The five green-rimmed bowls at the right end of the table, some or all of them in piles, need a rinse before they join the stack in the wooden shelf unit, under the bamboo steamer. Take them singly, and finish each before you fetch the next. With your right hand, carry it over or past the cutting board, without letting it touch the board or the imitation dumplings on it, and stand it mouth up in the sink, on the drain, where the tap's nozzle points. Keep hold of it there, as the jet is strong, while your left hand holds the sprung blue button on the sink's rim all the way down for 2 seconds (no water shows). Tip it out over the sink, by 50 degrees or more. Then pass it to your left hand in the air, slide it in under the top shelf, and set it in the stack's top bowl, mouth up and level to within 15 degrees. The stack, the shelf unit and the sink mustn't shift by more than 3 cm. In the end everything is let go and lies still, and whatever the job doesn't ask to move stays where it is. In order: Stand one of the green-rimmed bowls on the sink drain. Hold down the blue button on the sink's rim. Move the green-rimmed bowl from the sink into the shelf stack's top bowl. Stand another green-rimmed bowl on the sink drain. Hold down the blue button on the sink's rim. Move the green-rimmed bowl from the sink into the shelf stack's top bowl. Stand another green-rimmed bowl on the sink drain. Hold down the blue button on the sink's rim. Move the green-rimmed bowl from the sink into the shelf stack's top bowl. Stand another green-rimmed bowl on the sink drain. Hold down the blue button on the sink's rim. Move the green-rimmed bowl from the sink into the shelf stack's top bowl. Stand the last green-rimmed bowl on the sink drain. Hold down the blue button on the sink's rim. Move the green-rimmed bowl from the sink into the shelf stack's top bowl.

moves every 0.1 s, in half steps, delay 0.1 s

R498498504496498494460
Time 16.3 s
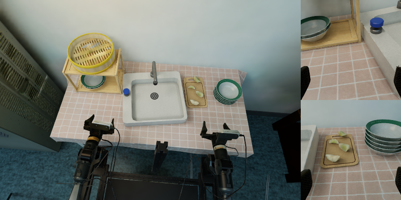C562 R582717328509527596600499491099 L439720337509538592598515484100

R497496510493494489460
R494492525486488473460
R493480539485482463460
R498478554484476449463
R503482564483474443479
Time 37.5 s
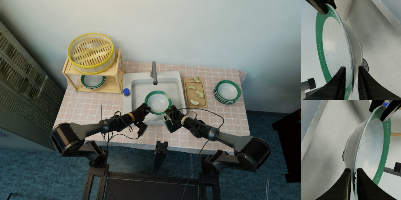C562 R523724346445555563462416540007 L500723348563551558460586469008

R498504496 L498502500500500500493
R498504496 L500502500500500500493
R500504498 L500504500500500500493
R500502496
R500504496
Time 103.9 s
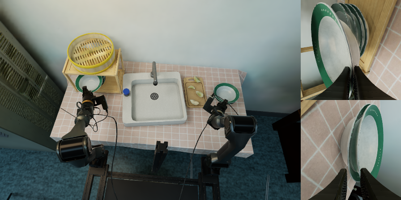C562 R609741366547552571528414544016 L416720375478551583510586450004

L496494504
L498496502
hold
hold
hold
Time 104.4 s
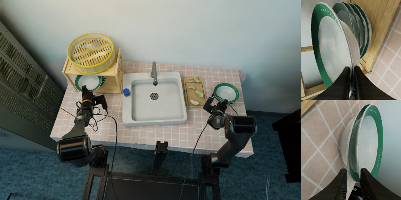C562 R609741366547552571528414544016 L415719376478550584511586451004

hold
L499500516494500500497
L499498532490500499497
L496502552490500499497
L493508565492500497497
L493520563498502498497
L493526559502502500497
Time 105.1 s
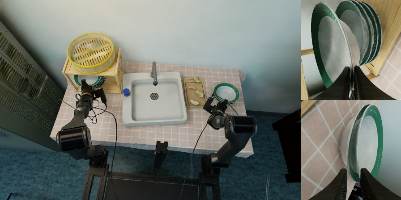C562 R609741366547552571528414544016 L413719387477553582511585448004

L496532546506502502497
L499530538508502503497
L500526528508502503497
L502524524508502501497
L506522520508502501497
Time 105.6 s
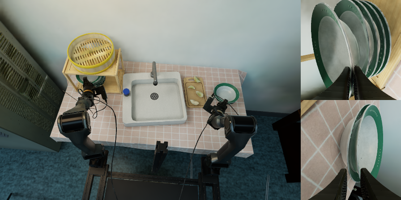C562 R609741366547552571528414544016 L411726394477549584509587451004

L507524515506500500497
L507522511506500500497
L507524507
R503498508494500494500 L506516502
R505496516487500487500 L506512498
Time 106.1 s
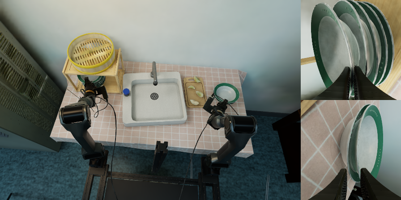C562 R609741366547551572527414543016 L411729398477545586509589455004

R507502517485498489500 L506508496
R505512512488498495500 L506506494
R501516508492498501500 L506506494
R500514506494498502500 L506506494
R500512504494498502500 L506506496498500500514
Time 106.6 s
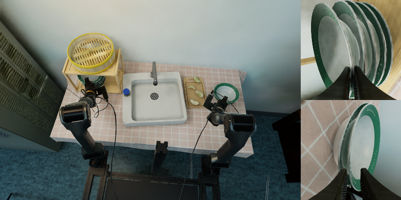C562 R612740369551552569523415547016 L412730397477546586509589455004

R500510504494496502500 L504502498500500500507
R498510502494496500500 L503496490
R496510500 L506498477
R494510498 L509492463
R496508498 L512490451
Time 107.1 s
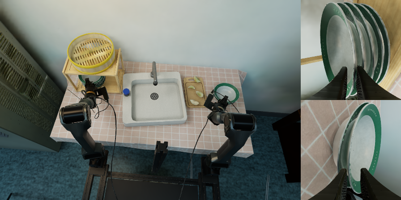C562 R612741370550552569522415548016 L413729395477545587508589456010

R496506498 L512490451
R496506498 L510492455
R496504500 L506498469
L503504482
L501510490494500500500
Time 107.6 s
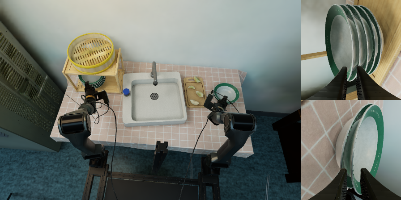C562 R612742370549553569522416550016 L414725389477543587508590458010

L501510492494500500500
L501512492494500498500
L501512492494500498500
L502510494494500498500
L502506496
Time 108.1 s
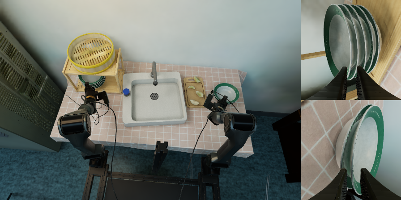C562 R612742370549554569522416550016 L414726388477544587508590456010

hold
hold
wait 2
R502502500
R502502502
R502502506
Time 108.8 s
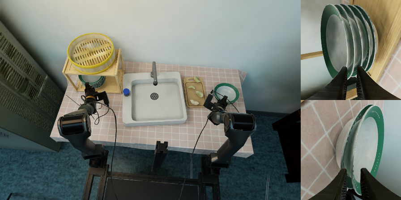C562 R612742370549554568522416550016 L414727387477546586508589455010

R503500508502502500500
R505500508
R507500507
R506498506
R506498504
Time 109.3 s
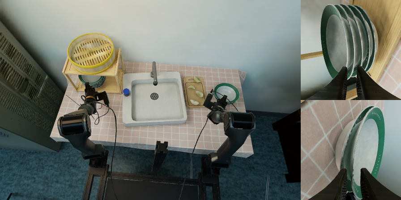C562 R612742371549554568522416550016 L414727387477546586508589455010

R508502503
R510506505500504500500
R508502505
R506500504
R504502498500502500484
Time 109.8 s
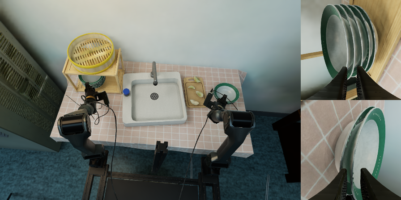C562 R612743373550554568522416550016 L414727387477546586508589455010

R504506496498502500484
R504504496
R504502498
hold
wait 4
R502476498506502506498 L510498497496504498490
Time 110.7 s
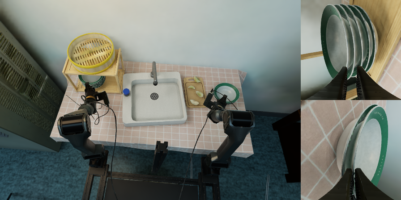C562 R613744372550555567523417550003 L414727387477546586508589455010

R500452500511502509498 L520496496492506499490
R498430500515500513498 L542492493484512497500
R496414500517498513498 L559488491478518498500
R470418502515486511498 L577484486470524498500
R442428505513474507498 L587482481466526499500
